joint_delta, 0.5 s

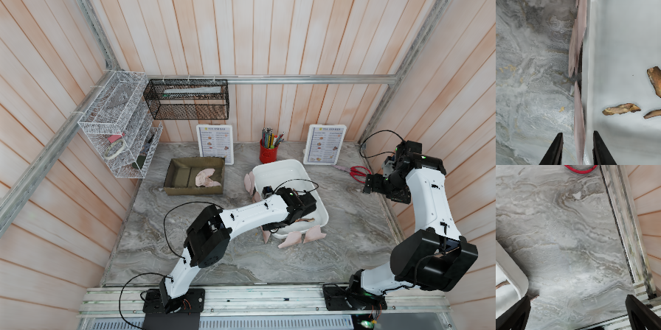R joints -21 87 85 -73 0 0, 294 -415 199, 24 -9 -97, -36 -93 0, 94. L joints -63 122 106 -77 -23 -78, 244 -23 101, 32 23 -92, 26 -95 -15, 29. Camera -110 52 879, 63 0 -78, -1 -100 -1

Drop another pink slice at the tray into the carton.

R500500500500500500501 L506490469535506510493
